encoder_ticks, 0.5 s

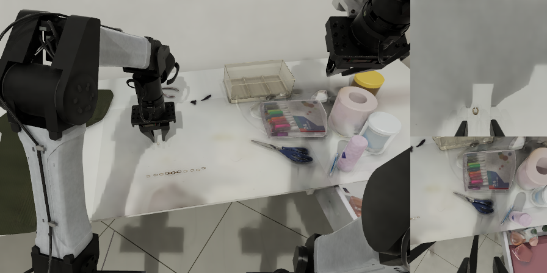R joints -12 77 97 -85 -7 -12, 273 -239 294, 43 2 -90, 2 -100 -2, 23. L joints -14 115 82 -57 0 -23, 362 109 28, 1 0 -100, 15 -99 0, 23. Camera -130 -22 560, 68 1 -73, 1 -100 -1
1908,2926,3148,1084,1973,1915,23,1891,3361,2985,1404,2049,1788,23

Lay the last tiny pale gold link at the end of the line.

1908,2926,3148,1084,1973,1915,24,1893,3383,2975,1423,2049,1768,24
